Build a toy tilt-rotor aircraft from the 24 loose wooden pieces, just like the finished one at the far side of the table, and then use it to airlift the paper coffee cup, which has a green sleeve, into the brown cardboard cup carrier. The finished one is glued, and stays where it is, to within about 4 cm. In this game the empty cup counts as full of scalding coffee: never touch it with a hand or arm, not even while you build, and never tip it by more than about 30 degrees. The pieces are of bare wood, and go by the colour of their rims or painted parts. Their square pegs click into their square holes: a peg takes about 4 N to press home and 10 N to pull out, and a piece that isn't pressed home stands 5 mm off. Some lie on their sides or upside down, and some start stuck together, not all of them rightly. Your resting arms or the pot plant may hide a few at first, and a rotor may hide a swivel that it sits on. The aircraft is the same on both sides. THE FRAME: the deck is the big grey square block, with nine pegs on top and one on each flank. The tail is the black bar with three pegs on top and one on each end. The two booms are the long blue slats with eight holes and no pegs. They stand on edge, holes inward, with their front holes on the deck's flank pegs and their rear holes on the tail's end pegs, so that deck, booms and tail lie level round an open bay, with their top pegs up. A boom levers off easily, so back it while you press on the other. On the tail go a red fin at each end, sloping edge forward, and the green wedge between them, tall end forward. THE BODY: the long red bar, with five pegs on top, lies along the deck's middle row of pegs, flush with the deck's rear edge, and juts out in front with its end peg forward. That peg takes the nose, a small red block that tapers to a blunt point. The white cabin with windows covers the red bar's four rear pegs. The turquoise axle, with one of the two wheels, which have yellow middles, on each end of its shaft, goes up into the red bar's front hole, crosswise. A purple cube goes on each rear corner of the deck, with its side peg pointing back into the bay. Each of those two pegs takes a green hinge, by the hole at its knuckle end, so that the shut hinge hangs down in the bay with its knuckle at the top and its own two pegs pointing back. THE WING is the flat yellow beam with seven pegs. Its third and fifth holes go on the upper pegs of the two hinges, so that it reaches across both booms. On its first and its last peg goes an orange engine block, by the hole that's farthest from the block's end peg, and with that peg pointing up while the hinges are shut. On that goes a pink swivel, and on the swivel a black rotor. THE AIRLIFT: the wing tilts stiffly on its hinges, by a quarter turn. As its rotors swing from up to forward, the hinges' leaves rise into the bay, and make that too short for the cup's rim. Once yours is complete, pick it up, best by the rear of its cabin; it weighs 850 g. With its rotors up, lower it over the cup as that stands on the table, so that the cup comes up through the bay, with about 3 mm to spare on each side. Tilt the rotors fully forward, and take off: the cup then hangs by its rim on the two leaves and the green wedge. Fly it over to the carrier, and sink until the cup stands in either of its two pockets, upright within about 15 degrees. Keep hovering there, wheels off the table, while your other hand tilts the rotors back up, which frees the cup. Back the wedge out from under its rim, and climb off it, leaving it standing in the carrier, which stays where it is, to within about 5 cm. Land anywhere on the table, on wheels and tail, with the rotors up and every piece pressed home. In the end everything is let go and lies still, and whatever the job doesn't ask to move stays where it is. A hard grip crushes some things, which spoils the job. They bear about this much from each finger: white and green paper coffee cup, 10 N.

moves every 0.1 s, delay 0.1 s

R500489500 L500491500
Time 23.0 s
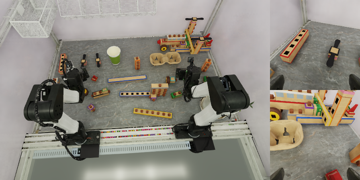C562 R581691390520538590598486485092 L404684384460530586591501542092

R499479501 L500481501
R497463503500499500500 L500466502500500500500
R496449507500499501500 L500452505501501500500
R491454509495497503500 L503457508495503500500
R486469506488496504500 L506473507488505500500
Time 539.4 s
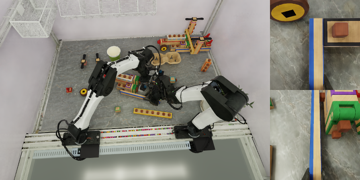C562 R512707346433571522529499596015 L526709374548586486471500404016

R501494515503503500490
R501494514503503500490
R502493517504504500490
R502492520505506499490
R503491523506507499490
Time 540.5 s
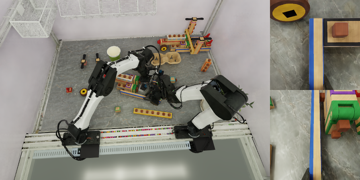C562 R512707346432570520528500596015 L526709374548586486472500404016

R502494522506507499490
R502494522506507499490
R502494522506507499490
R502495522506506499490
R502495522506506499490
R502496522506506499490
R502496522507506499490
R502495522507507499490
R503494521506507498490
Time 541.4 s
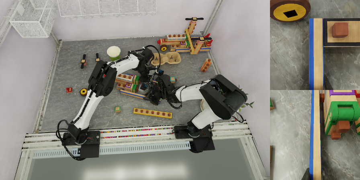C562 R511707347431570521529500596015 L526709374549586486472500404016

R503494520506506498490
R503493519506505498490
R503493518505505498490
R503493518505505498490
R503493518505505498490
R503493518505505498490
R502493517505505498490
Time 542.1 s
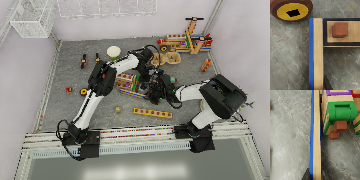C562 R511707348432570522530499595015 L526709375549586487473501404016

R502494516505505499490
R502494515505505499490 L500501498
R503495514505505500490 L500501498
R502495513504505500490
R502495512503505500490
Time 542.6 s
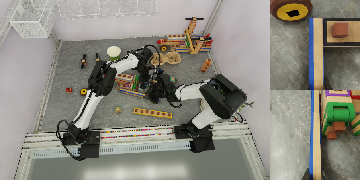C562 R511706349433570523529497596015 L526709375549586486472501404016

R502495511503505500490
R501497508502504500490
R501498506500502500490
R500499505
R500500503499501500490
R499501500498500500490
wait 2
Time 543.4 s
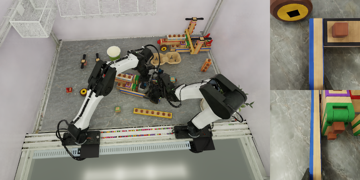C562 R511706349433571522529497596015 L526709375549586486472501404016

hold
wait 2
R500501501499500500515
R500501501499500500515
R500501500499500500513
R497501495498498501500
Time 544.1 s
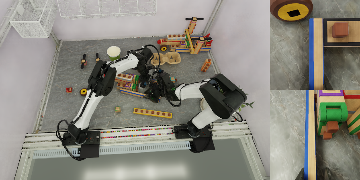C562 R512706351434571524531497595029 L526709375549586487472501404016

R497501494498497501500
R497501495498497501500
R497501495499497501500
R498500494499498501500
R498500494
R498500495
R498500495
R499501495
R499501496
R499501496
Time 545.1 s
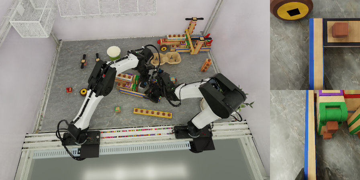C562 R512706350434571524531497595030 L526709375549586487472501404016

R499501497
R500501497
R500501497
R500501498
hold
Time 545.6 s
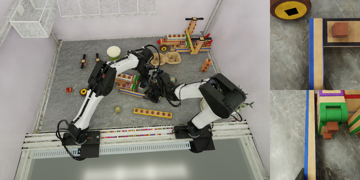C562 R512706350433571523530497595030 L526709374548586486472500404016

hold
hold
R507493497
R513486496
R525473491
